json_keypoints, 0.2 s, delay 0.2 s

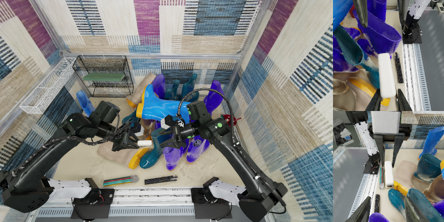R 153 -57 345, -8 91 -40, 100 7 -3, 51. L 145 53 316, -2 -71 -70, -100 -1 4, 23. Camera -133 -68 868, 64 -1 -77, -1 -100 1
{"right": {"points": [162.6, -166.4, 393.4, 117.6, -59.5, 346.3, 188.6, -54.3, 344.2]}, "left": {"points": [147.6, 138.8, 400.1, 123.3, 53.2, 316.8, 166.1, 53.4, 315.1]}}

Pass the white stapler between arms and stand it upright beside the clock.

{"right": {"points": [161.6, -167.1, 396.3, 118.0, -59.5, 349.8, 188.4, -54.5, 348.8]}, "left": {"points": [148.3, 130.5, 413.2, 125.7, 40.5, 335.3, 158.4, 38.5, 335.0]}}
